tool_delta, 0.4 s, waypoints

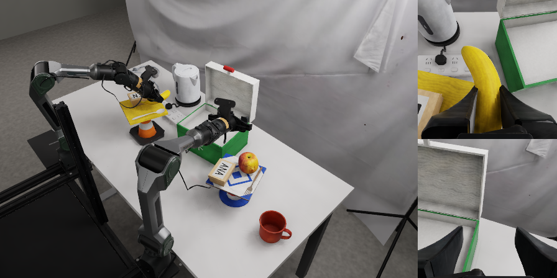R 106 769 956, 50 36 79, 86 -10 -50, 64. L -212 816 1146, 52 77 37, 63 -5 -78, 25. Camera 1037, 0 68 74, 100 0 0

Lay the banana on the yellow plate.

R543476538496519501499 L460473486498503512489
